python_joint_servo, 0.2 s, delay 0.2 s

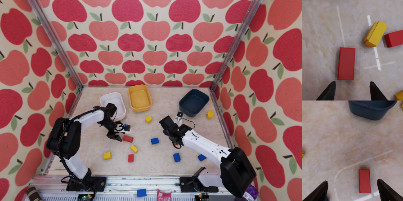R joints 39 76 48 -37 30 53, 280 -189 116, 58 -18 -79, -34 -94 -4, 80. L joints -15 103 64 -55 29 84, 261 144 57, -19 -46 -87, -97 20 10, 55. Camera -115 -41 894, 63 0 -78, 0 -100 1
right.servo_j([0.679, 1.329, 0.830, -0.653, 0.529, 0.923])
right.gripper.move(0.080)
left.servo_j([-0.270, 1.792, 1.122, -0.953, 0.515, 1.474])
left.gripper.move(0.055)

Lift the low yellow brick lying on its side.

right.servo_j([0.856, 1.512, 1.028, -0.907, 0.549, 1.273])
left.servo_j([-0.178, 1.769, 1.152, -1.045, 0.496, 1.509])
left.gripper.move(0.056)
